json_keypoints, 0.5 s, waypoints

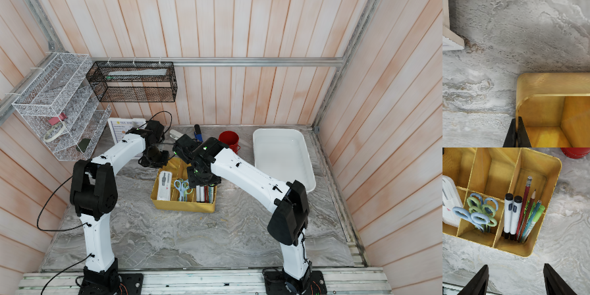R 289 -1 193, 29 9 -95, 20 -98 -3, 60. L 439 199 73, 19 -3 -98, -9 -100 1, 3. Camera -124 -59 878, 64 -1 -77, -1 -100 0
{"right": {"points": [254.5, -11.2, 307.5, 281.2, 38.1, 194.1, 297.0, -39.8, 191.9]}, "left": {"points": [416.2, 201.9, 191.0, 438.2, 187.4, 73.3, 440.3, 210.2, 73.2]}}

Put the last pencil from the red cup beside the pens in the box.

{"right": {"points": [233.5, -9.2, 325.7, 268.3, 36.3, 212.9, 282.2, -42.6, 213.8]}, "left": {"points": [413.0, 201.6, 187.5, 432.5, 190.0, 69.3, 434.5, 209.9, 69.3]}}
